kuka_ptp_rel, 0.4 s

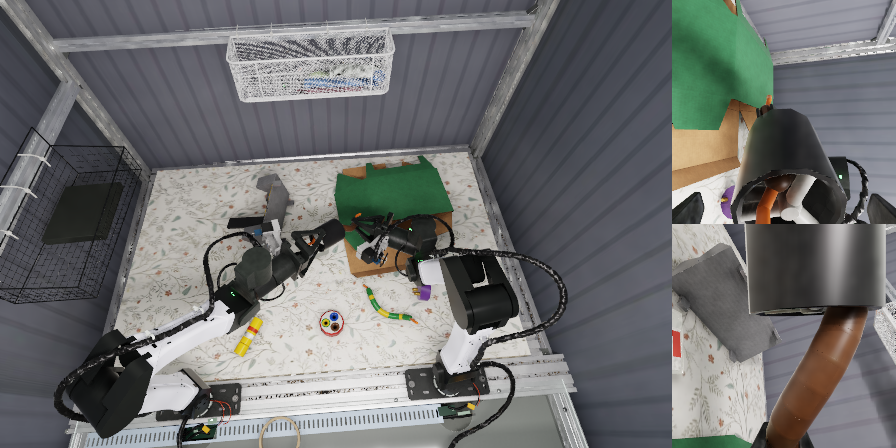R joints 9 103 36 64 -52 -72, 384 -111 159, 48 87 -3, 31 -14 94, 14. L joints -43 80 39 30 7 -80, 307 -8 208, 63 -75 -20, 1 -24 97, 93. Camera -87 -37 962, 51 -2 -86, -7 -100 -1

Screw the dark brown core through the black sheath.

R: PTP_REL {A1 0.62, A2 0.04, A3 -0.06, A4 0.67, A5 0.51, A6 -0.07}
R: GRIP(0.0)
L: PTP_REL {A1 -0.24, A2 -0.02, A3 0.00, A4 -0.02, A5 -0.15, A6 0.19}
L: GRIP(93.0)
